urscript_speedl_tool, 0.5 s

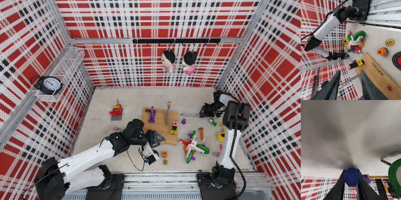R 390 864 568, -46 89 4, -10 0 -100, 26. L 51 677 279, 87 48 10, -47 87 -15, 48. Camera 880, 0 77 64, 100 0 0

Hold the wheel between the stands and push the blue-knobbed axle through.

speedl(in_tool([-0.019, 0.002, -0.036, 0.00, 0.00, 0.00]), a=5) # right
rq_move(255) # right
speedl(in_tool([0.018, -0.020, 0.041, 0.13, -0.22, -0.58]), a=5) # left
rq_move(86) # left
